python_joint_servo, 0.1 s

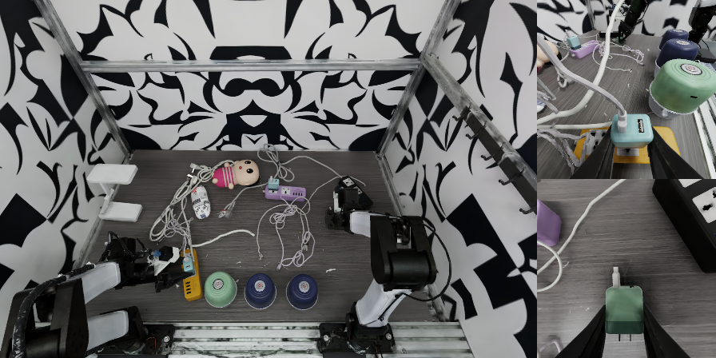R joints 0 98 44 -6 0 0, 376 -308 23, 51 -1 -86, -1 -100 0, 41. L joints 13 71 15 -22 66 75, 181 187 75, 27 -87 -40, -95 -31 3, 40. Camera -124 -55 883, 63 -1 -78, -1 -100 1
right.servo_j([0.002, 1.713, 0.774, -0.101, 0.006, -0.001])
right.gripper.move(0.041)
left.servo_j([0.219, 1.234, 0.270, -0.388, 1.159, 1.315])
left.gripper.move(0.040)

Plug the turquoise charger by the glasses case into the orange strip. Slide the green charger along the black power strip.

right.gripper.move(0.025)
left.servo_j([0.219, 1.234, 0.271, -0.377, 1.217, 1.335])
left.gripper.move(0.025)
